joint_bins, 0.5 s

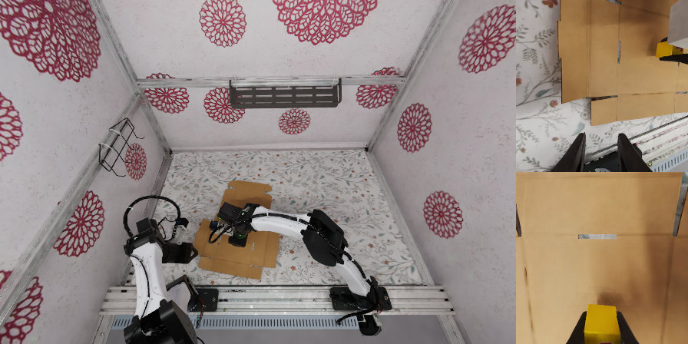R joints 63 129 104 -49 -6 -16, 213 149 38, 5 28 -96, 98 -18 0, 24. L joints 31 53 38 -73 26 37, 137 301 100, 25 -37 -90, -16 -93 33, 32. Camera -126 41 891, 63 1 -78, -1 -100 -2

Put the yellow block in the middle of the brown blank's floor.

128 130 124 135 128 127 53 128 128 128 128 128 128 89
